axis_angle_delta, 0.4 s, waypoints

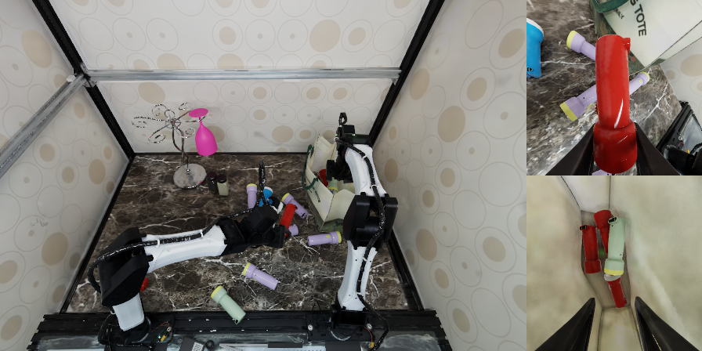R 457 -353 159, 22 -9 -97, -16 -99 5, 54. L 251 -134 132, 38 -62 -69, -46 -77 44, 45. Camera -120 -59 878, 64 -2 -77, -1 -100 1

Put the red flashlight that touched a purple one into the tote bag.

right position: -2.2 1.7 7.2; rotation: 0.23 -0.80 0.55 6.6; gripper: 5.3
left position: 1.9 0.0 5.8; rotation: -0.97 0.02 0.23 16.7; gripper: 2.9
